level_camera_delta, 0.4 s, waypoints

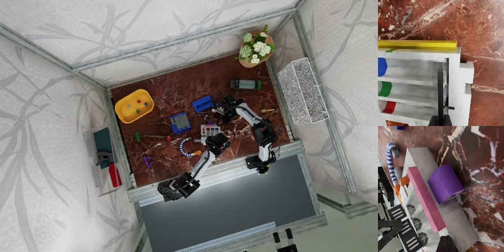R 195 1339 77, -57 62 -53, 45 78 43, 0. L 148 1319 -37, 7 98 18, 0 18 -98, 4. Camera 1378, 0 100 5, 100 0 0

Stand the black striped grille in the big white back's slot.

R502502501502499498500 L500501494500501500497
